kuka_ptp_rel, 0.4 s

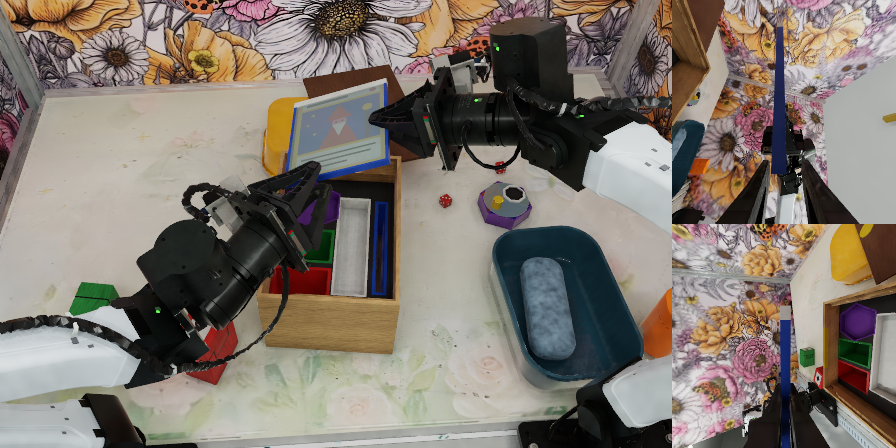R joints 27 73 64 -15 -34 73, 302 -40 310, 41 84 -34, -11 -33 -94, 7. L joints -58 58 22 45 -17 -105, 226 39 294, 75 -64 15, 10 33 94, 32. Camera -240 47 813, 61 -4 -79, -6 -100 0

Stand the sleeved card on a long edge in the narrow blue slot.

R: PTP_REL {A1 -0.16, A2 0.11, A3 0.25, A4 -0.31, A5 -0.47, A6 -0.23}
R: GRIP(0.0)
L: PTP_REL {A1 -0.12, A2 -0.28, A3 -0.20, A4 -0.19, A5 -0.22, A6 0.07}
L: GRIP(32.8)
